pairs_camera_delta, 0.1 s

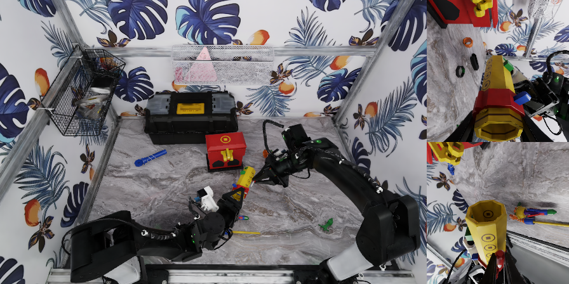R 146 126 796, -72 44 53, 62 75 23, 10. L 86 175 773, 57 -56 60, 6 -70 -71, 48. Camera 900, 0 -63 -78

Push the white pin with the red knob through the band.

R: position x=-6 y=-4 z=-9 rotation rx=+2.4 ry=-2.0 rz=+0.3 grip=-10 | L: position x=+1 y=+1 z=-1 rotation rx=-0.6 ry=+0.8 rz=+0.1 grip=-11
